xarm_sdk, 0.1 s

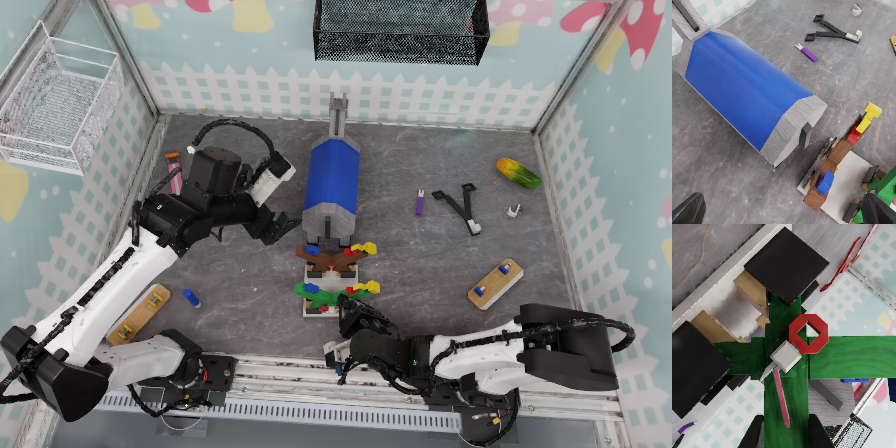R 150 -30 92, 78 49 -38, -6 67 74, 24. L 272 107 270, 51 -58 -64, -76 -65 -1, 90. Camera -145 -12 944, 49 2 -87, 6 -100 1
right.set_servo_cartesian([149.7, -29.6, 91.5, 117.2, 33.8, 138.2])
right.set_gripper_position(217)
left.set_servo_cartesian([271.7, 107.0, 270.0, -178.7, -50.0, -50.4])
left.set_gripper_position(821)

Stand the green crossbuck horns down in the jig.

right.set_servo_cartesian([149.7, -29.6, 91.5, 117.2, 33.8, 138.1])
right.set_gripper_position(0)
left.set_servo_cartesian([271.8, 107.0, 270.1, -178.6, -50.1, -50.4])
left.set_gripper_position(826)
